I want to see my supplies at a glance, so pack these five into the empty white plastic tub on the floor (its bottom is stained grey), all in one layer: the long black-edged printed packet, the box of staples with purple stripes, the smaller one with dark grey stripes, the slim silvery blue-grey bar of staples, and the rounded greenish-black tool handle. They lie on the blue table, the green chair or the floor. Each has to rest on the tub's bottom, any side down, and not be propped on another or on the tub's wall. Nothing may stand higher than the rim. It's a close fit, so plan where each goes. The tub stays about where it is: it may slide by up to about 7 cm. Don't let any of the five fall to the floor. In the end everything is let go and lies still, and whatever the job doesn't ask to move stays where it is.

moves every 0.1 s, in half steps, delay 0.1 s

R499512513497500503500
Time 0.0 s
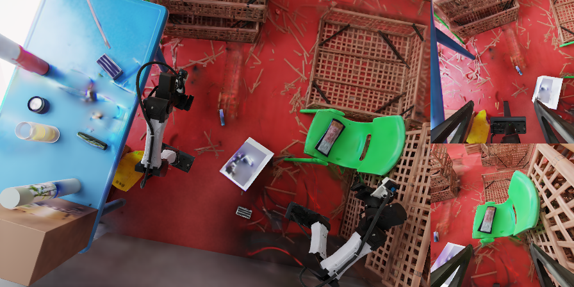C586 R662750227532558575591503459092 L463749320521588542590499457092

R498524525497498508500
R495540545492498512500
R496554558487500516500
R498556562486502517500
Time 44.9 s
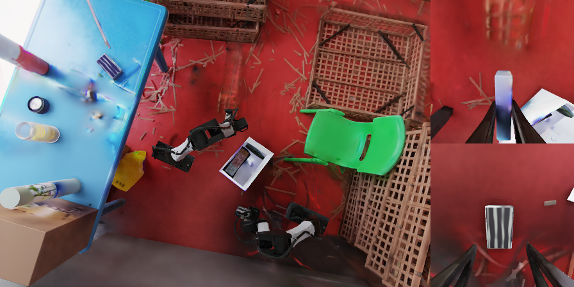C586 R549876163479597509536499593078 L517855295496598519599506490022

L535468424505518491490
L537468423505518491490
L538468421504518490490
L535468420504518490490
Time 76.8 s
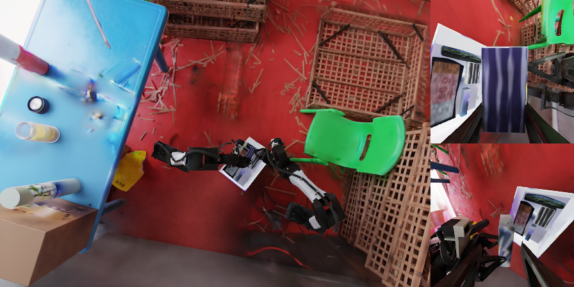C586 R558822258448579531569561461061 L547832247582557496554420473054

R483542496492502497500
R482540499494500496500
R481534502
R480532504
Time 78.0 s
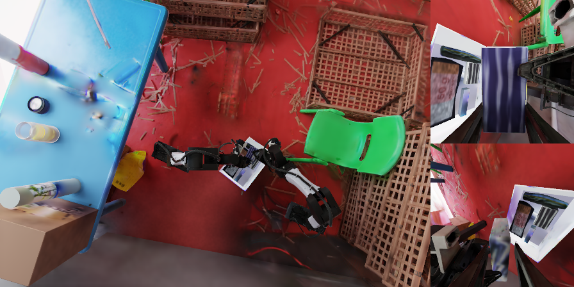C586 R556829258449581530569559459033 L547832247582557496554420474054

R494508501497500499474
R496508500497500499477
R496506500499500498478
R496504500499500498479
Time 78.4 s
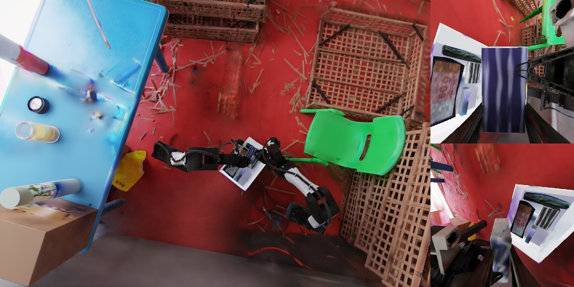C586 R555829258449581529569559459022 L546832247582557496554420475054

R496504502 L502496499
R496504502
R498504501 L502496499
R497504499 L504496498
R497504499 L504496498
R497504499 L504496498
R498504501 L504496498
R497504499 L504496498
R497504499 L504496498
R497504499 L504496498
R497504499 L504498498
L504496498
L504496498
R497504499 L504496498
R497504499 L504498498
R497504499 L504496498502502499526
R497504499 L504498498502502499526
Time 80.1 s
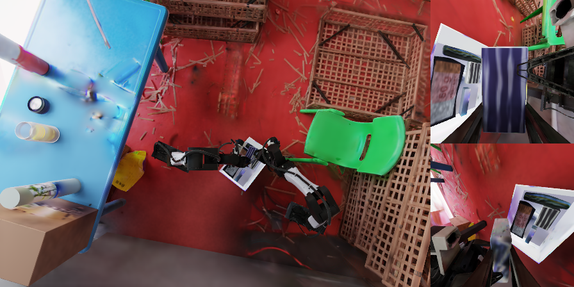C586 R555829258449581529569559459022 L546832247582557496554420474056

R499504498 L504498498502502499521
R501496497 L494506502
R500496496 L494506502
R501496497 L496506502
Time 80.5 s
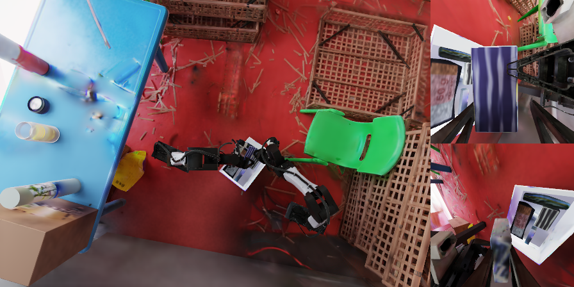C586 R555830259450581530570558458022 L547831247583556495553420472079

R500496496 L494506502
R501496497 L496506502
L486498502
L475490502
L450476504
L430462508
R509504501 L430462508
R509510492499504492490 L430462515
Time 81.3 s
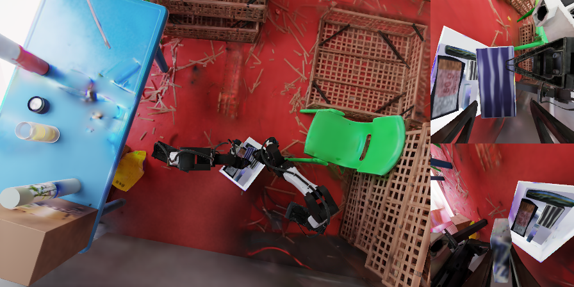C586 R554830258448581528570559458022 L542824247584553495550418472079

R498508481494502496490 L409494521499498513500
R492510471490500498490 L401512527500498520500
R483516451482502493490 L411506536499500518500
R479524435475504487490 L417502540499500518500
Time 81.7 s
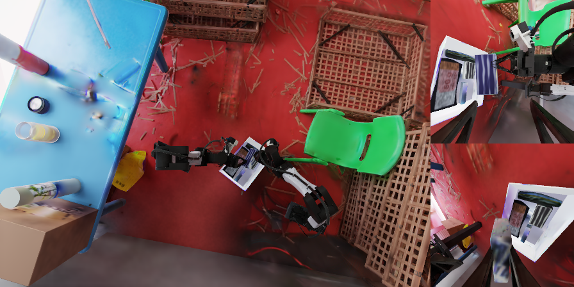C586 R556833255455585526573552456022 L533812250587549496547416473079

R477526430472508479490 L423504539499502518500
R472524438475510476490 L430504534500504515500
R470526454478514474490 L441522521498506516500
R466526462482518473490 L453534507498506516500
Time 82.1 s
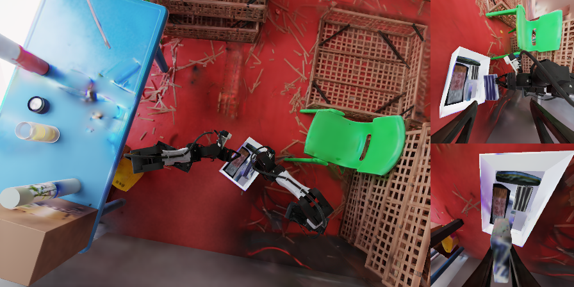C586 R555839240472595510581529449022 L525804258587549498547416474079

R470530465484518472490 L462552497496506521500
R473532468486518473490 L465560495496504521500
R476526480491518480490 L471560497496502521500
R481526495496516486490 L471558497495500519500
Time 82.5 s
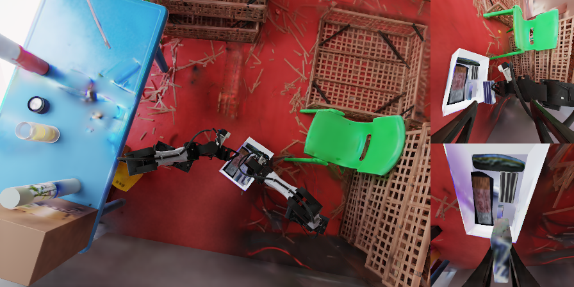C586 R553845231490600500583508444022 L524802258587548496545416472079

R484526503498514490490 L471558499495500519500
R484526504498512490490 L470558500495500519500
R487524501499510492490 L475552498495500519500
R485520500499508494490 L481536497497500512500
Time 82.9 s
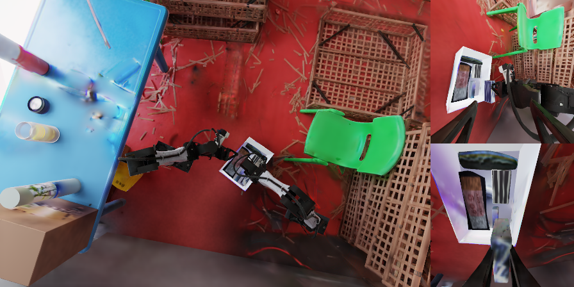C586 R552850229499600498581499441022 L522806258585552495549417472079

R486516502498508496490 L491518499499500507500
R486514502498508496490 L496508500
R486516502498508496490
R487516499498506494490
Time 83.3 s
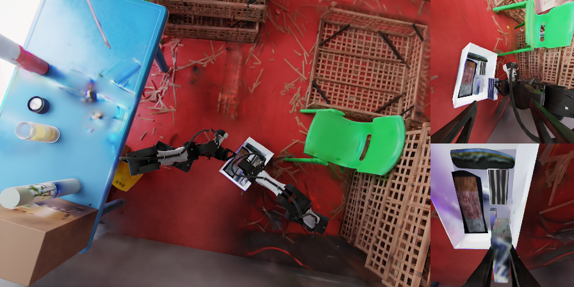C586 R552853229503600497579496439022 L520809258583556495553419473079

R487512501498506496490
R488506503
R487500505
R487500505
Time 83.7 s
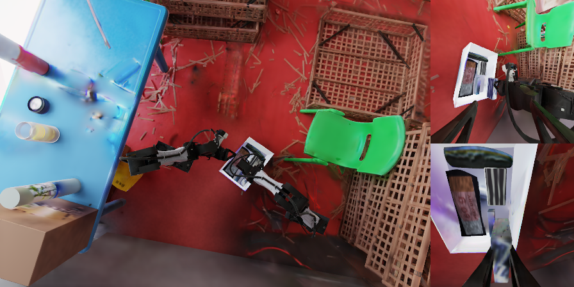C586 R552855228506600496579493439022 L520809258583556495553420473079

R486500504
R490500502 L503498501
R495502498 L503498501
L503496501
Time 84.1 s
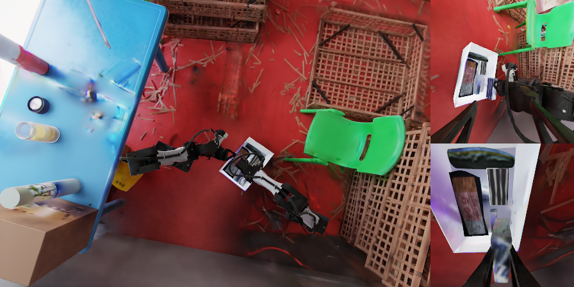C586 R551855229506600497578494438022 L520810258582556495553420473079

L503496501
L503496501
L503496501
L503496501
L503496501
L503496501
R509510492503498501490 L503496501
R521522482504498500490 L503496501
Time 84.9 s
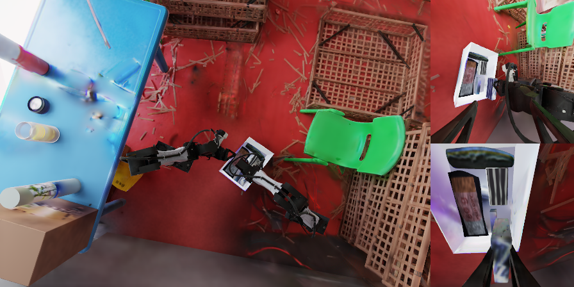C586 R551855229506600497578493437022 L520810258582557495553420473079

R528552479506498498490 L503496501
R529568477504498494490 L503496501
R526570485504498494490 L503496501
R530562485501500491490
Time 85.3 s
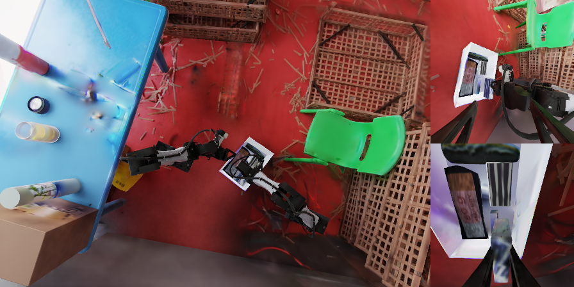C586 R550862228502600500578498438022 L520810258582556495553420473079

R531552487500500489490
R525544493501500493490
R518538497502500495490
R514530498
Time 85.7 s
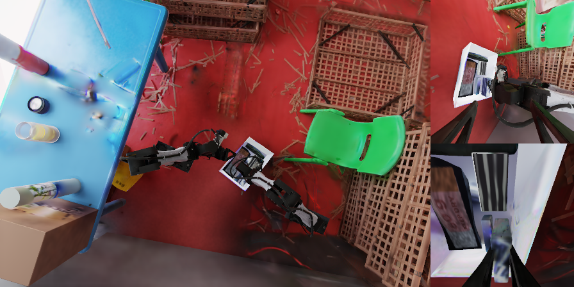C586 R552870226505600499579496438022 L520809258583556495553420473079

R513524501
R510522502
R507520506
R505516507
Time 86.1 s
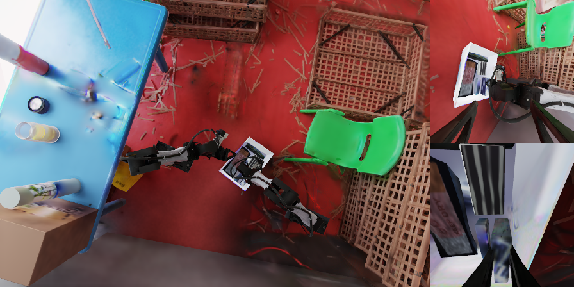C586 R553874225506600498579494438022 L520809258583556495553420473079

R505514507
R503512507
R503508507
R505506507
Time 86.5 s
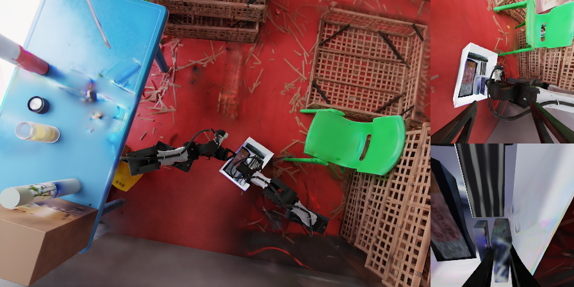C586 R554876225506600498578494438022 L520809258583556495553420473079

R505504507
R505504507
R505502507
R505502507
R506502504
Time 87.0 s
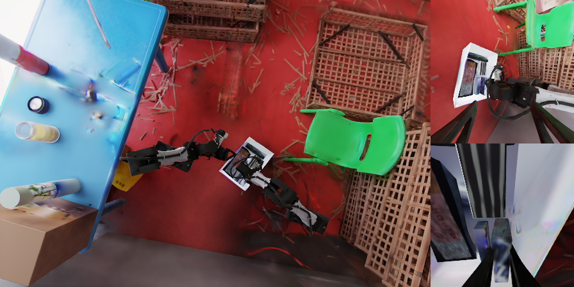C586 R553877226506600499579495438022 L520809258583556495553420473079

R505502502
R507502501
R506502499
R506502498
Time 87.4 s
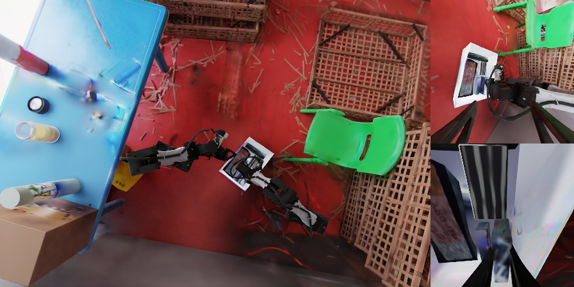C586 R553877226506600500579496438022 L520809258583556495553420473079

R506502498
R506502498
R505502496
R505502496499500498519
R505502496499500498519
R506502498499500498516
R506502498
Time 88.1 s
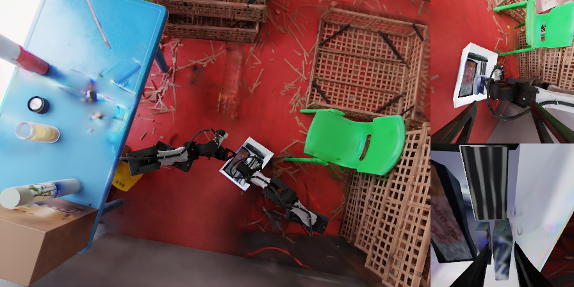C586 R553877226506600501579496438039 L520809258583556495553420473079

R503502497
R504502498
R504500498
R504500498
hold
R500492500
R499482503
R497472503
R492462506
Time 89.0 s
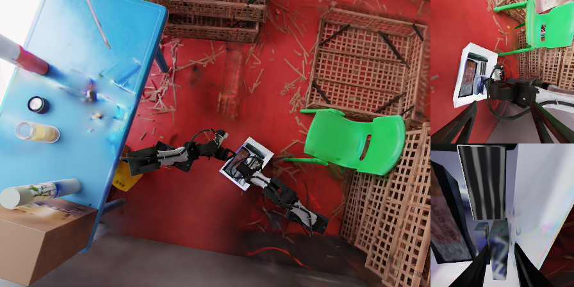C586 R554877226507600500579494438040 L520809258583556495553420473079

R489426515
R487392521506500504500
R485368546518500501500
R488362564526500495500
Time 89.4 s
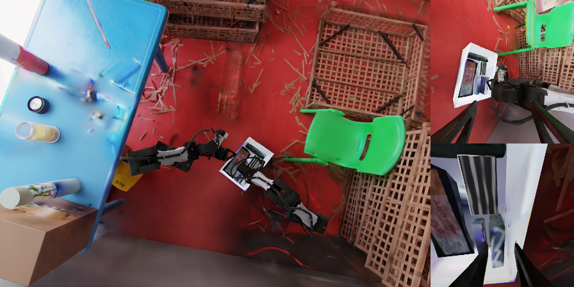C586 R556868225511599498578491439040 L520809258583556495553420473079

R499374585533498490500
R497382606537498489500
R490406600531498496500
R490426583526498500500
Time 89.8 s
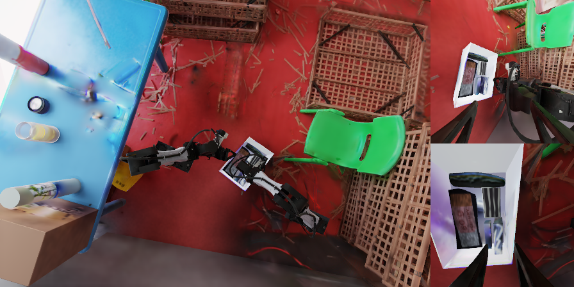C586 R558853233519598508578490438040 L520809258583556495553420473079

R489446555517498504500
R485456537512498503500
R479458533511498506500
R478460531510498509500
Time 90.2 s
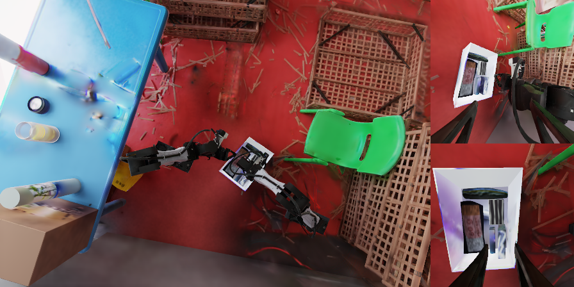C586 R559850238522597513578490438040 L520809258583556495553420473079

R479462528510498509500
R479462526508498509500
R480466524508498508500
R487476516507500506500
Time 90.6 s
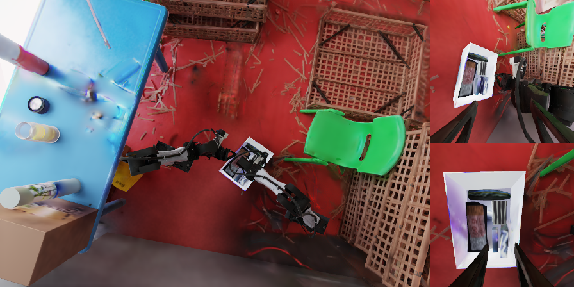C586 R557847240520597515578494438040 L520809258583556495553420473079

R496490506
hold
R502504499
R502504499
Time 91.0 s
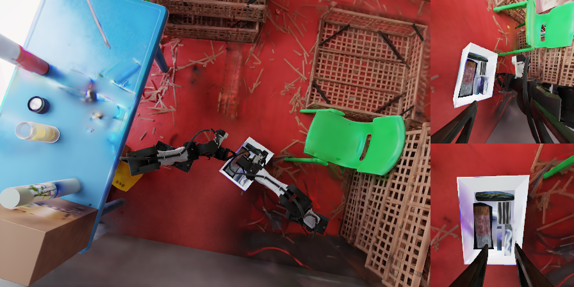C586 R556845242518597518579496438040 L520809258583556495553420473079

R502504499
R501504497
R503504497
R503504497
R503504497
R503502497
R503502497
R503502497
R503502497
R503502497
R503504497
R503502497
R503502497
R503502497
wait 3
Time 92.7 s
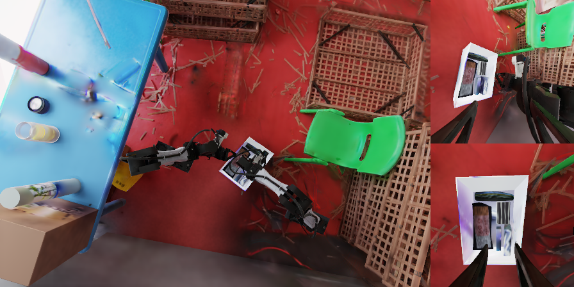C586 R556845242519597517579496438040 L520809258583556495553420473079

done
